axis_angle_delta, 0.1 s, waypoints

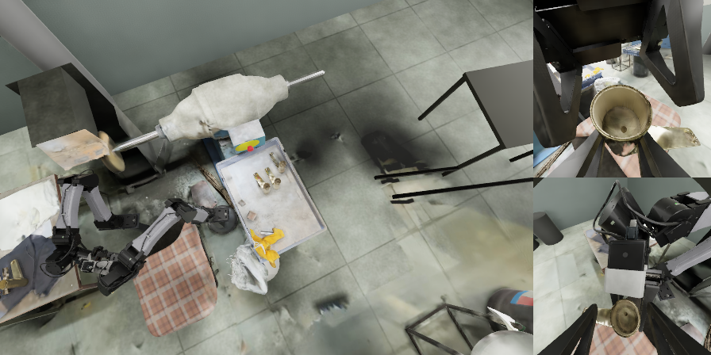R -237 110 247, 12 86 -49, 98 -17 -6, 69. L -230 104 186, -35 -90 -24, -92 38 -8, 39. Camera -254 -538 1336, 30 -3 -95, -7 -100 1

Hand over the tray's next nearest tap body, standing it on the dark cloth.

right position: 0.0 -0.4 -3.0; rotation: -0.74 -0.64 0.18 6.6; gripper: 7.0
left position: -0.5 0.2 1.1; rotation: 0.13 0.99 -0.02 6.0; gripper: 0.0
